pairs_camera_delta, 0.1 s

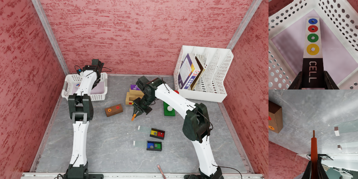R 6 146 861, -49 72 50, 72 65 -23, 12. L -310 -22 1047, -45 33 83, 52 -66 55, 38. Camera 884, 2 -64 -77

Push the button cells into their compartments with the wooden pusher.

R: rotation rx=+0.1 ry=+0.0 rz=+0.0 grip=-12 | L: position x=+1 y=+3 z=+2 rotation rx=-0.3 ry=-0.6 rz=+0.3 grip=-38
